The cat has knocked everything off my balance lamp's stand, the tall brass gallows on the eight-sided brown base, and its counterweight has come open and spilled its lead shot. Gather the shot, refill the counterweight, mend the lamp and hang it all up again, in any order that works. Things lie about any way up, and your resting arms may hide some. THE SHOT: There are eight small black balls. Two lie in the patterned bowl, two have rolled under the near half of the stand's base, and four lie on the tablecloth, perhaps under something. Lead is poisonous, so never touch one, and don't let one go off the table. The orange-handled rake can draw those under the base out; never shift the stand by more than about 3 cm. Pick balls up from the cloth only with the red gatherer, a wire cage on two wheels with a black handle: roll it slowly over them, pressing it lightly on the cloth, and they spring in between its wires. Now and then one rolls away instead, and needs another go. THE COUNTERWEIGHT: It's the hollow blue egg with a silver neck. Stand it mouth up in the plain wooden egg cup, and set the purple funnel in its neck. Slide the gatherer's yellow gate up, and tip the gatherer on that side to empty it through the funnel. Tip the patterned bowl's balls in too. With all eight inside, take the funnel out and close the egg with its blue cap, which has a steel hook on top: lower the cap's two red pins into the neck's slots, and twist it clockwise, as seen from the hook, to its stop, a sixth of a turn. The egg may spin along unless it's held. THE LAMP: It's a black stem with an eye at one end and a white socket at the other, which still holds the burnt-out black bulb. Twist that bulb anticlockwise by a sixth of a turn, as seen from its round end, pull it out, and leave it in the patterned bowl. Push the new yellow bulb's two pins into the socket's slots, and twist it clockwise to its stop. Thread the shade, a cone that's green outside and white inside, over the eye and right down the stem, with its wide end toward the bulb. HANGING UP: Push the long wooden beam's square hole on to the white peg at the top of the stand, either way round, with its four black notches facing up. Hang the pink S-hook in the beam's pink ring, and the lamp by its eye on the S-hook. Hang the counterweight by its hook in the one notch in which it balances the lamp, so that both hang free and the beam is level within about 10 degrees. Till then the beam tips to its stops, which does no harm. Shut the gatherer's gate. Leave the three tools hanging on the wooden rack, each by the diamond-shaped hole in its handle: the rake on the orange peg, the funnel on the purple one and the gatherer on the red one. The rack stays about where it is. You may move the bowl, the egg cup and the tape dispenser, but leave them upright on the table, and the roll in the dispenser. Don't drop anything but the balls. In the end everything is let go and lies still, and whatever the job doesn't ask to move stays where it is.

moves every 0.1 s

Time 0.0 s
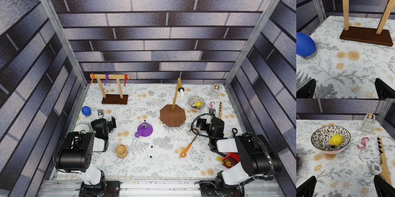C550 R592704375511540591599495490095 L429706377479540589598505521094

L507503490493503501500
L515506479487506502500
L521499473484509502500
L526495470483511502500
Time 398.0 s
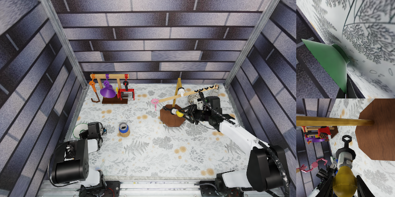C550 R546679367428551546546586477038 L397715348429558540526575439003

R498488475494503506490 L501474498498500499497
R499474457494505510490 L503461501505497498497
R500470443493506512490 L505453505513494497497
R502471437493507514490 L512455509523491492497
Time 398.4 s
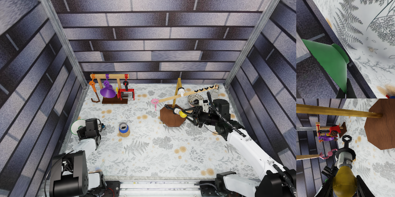C550 R547665356426541553535591479038 L398704350429556543529579446003

R501474437493508515490 L517458511530489489497
R502483441494508515490 L520455514535488486497
R504489447495509516490 L520451516538488483497
R504487461500509517490 L519446518539488480497
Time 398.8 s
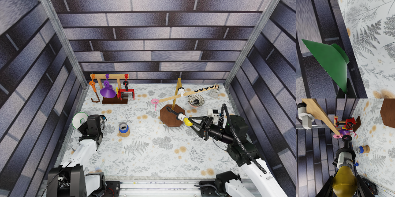C550 R547651336423523560518597485038 L405692355433551555544586474003

R504481474506510518490 L520444519539489478497
R499471495513511517490 L521443519538490476497
R496461512518512517490 L521442518538492475497
R490450528523513514490 L520440516537492473497
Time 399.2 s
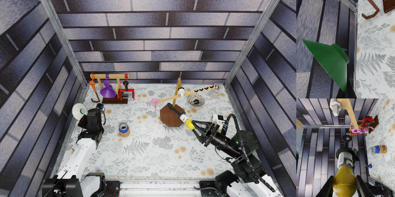C550 R545641330424501565501600500038 L411676361439543566563577508003

R487440536528514512490 L520438514537493472497
R477441542529514509490 L520435513536494470497
R471440542531513507490 L520435512536495470497
R463440539533511505490 L520434510534496469497
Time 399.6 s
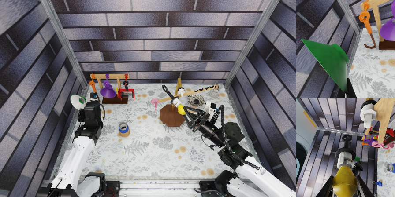C550 R535631343430484569499598521038 L416658366446534577579551534003

R459442536534510504490 L520434508534497468497
R453452531535508502490 L520434507532498467497
R449460528535507500490 L520436507532499466497
R441473522536503497490 L520436506531500466497
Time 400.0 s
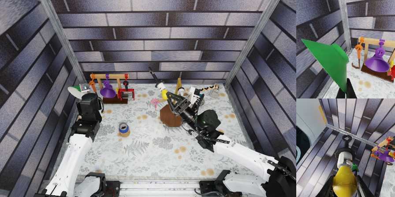C550 R517622357432467565503588547038 L422639369453525585588512545003

R435481516538500494490 L521439506529501465497
R437487508539496492490 L521440505528502465497
R439492501540494490490 L521440503528503464497
R450493495538492489490 L521441501528504464497
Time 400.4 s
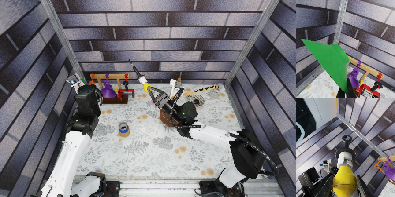C550 R497620364426455550509567574038 L428621372461514591586470542003

R458495492535491489490 L521440500528505463497
R471494491527492491490 L521441499527506463497
R481493493521495494490 L522441499527507463497
R488500496512497496490 L522444497526509462497
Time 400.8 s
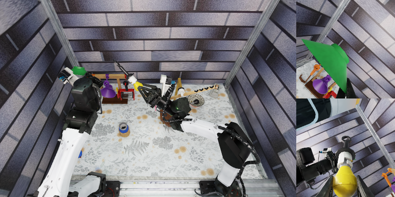C550 R489615361420448530505543590038 L434606373469503595571434526003

R493506500506499497490 L523445497526510462497
R493513504501500497490 L523448496526510462497
R493515506499500497490 L525449496526511462497
R493516507498500497490 L525452495525512461497
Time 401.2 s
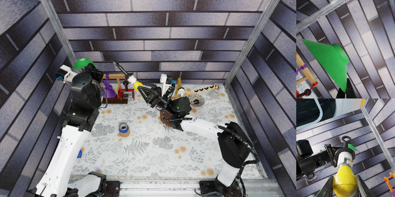C550 R489614360419447526505538592038 L442594373477493597544410503003

R493515507498500497490 L524453494524512461497
R494514507497500497490 L523455491524513460497
R496508504 L522458490523512459497
R499503502 L523466490521513459497
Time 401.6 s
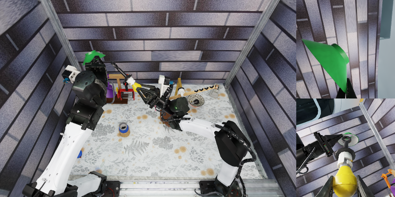C550 R487617361418449527505540592038 L451586373485482597508402483003

L524472491520513460497
L522480490517511466497
L520488490514509471497
L517499491508506481497
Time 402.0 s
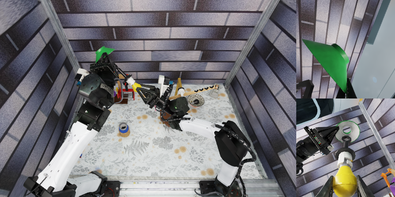C550 R487618362418450527506540591038 L460582372491473596476407471003

L515505490505503489497
L508502491503501494497
L501497491503499496497
L494490491504499496497
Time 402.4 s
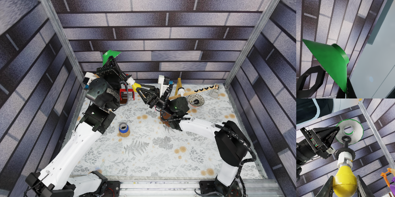C550 R487618362418450527506541591038 L464585372492473596471409472003

L494490491504499496497
L496492492503499497497
L496493492503499497497
L496494493502500498497
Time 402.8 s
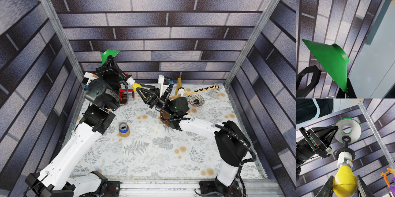C550 R487618362418450527506541591038 L464584370491471595470410469003

L497496495
L499498498
hold
L501502502
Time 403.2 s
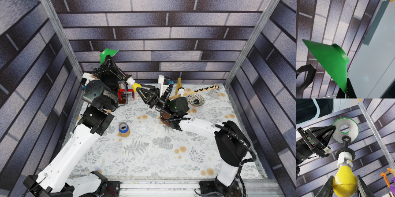C550 R487618362418450527506541591038 L463583369490470595468411468003

L501502502
L501502502
L501502502
L501502502
L501502502
L501502502
L502502501
L502502501
L501502502
L501501501
L501501501
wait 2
